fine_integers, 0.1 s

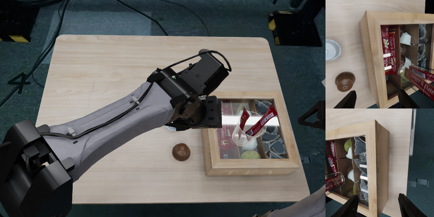R 277 -408 137, 25 43 -87, 0 -90 -44, 62. L 278 -128 144, 17 -43 -89, -11 -90 41, 62. Camera 2 1 727, 47 -4 -88, -2 -100 3
27665,-40807,13693,-26672,841,-3363,6218,27837,-12757,14353,26896,-918,2660,6249

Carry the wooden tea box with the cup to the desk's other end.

27190,-40463,15311,-26820,665,-3490,6292,27659,-12240,15160,26961,-680,2815,6262
